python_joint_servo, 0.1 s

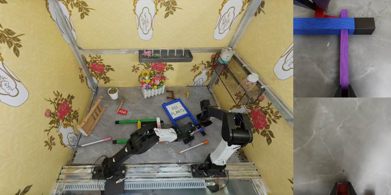R joints -7 101 57 -35 11 61, 324 -367 21, 15 -20 -97, -92 -37 -7, 13. L joints -70 137 96 -4 -2 2, 234 -254 20, 31 -63 -72, -92 -38 -6, 11. Camera -140 64 889, 65 0 -76, -1 -100 -1
right.servo_j([-0.119, 1.770, 0.993, -0.606, 0.197, 1.068])
right.gripper.move(0.013)
left.servo_j([-1.217, 2.390, 1.671, -0.065, -0.036, 0.030])
left.gripper.move(0.011)

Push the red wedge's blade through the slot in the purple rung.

right.servo_j([-0.124, 1.768, 0.994, -0.628, 0.198, 1.055])
right.gripper.move(0.000)
left.gripper.move(0.000)
